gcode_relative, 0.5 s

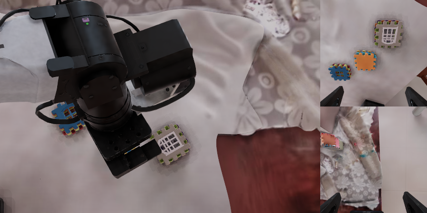R 270 -438 310, 45 2 -89, 1 -100 -2, 95. L 84 103 104, 0 5 -100, -91 -41 -2, 94. Camera -118 13 711, 36 4 -93, -11 -99 -9

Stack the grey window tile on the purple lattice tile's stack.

T1 G91 G1 X0.0 Y0.0 Z0.0 A0.0 B0.0 C0.0 S94.6
T2 G91 G1 X0.4 Y-0.7 Z0.7 A-0.1 B-0.1 C0.1 S94.6
